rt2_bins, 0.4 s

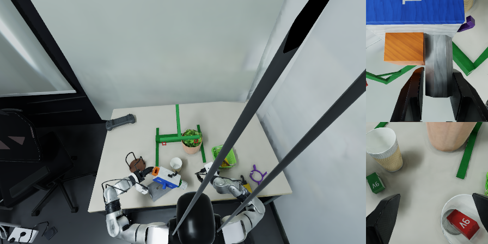R 294 -88 120, 71 33 -62, 41 -91 -2, 81. L 303 200 178, 63 -69 -36, 10 53 -84, 24. Camera -59 41 1023, 62 -3 -78, -6 -100 -1

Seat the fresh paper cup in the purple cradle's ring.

0 145 171 124 128 129 138 2 112 162 104 118 148 140 255
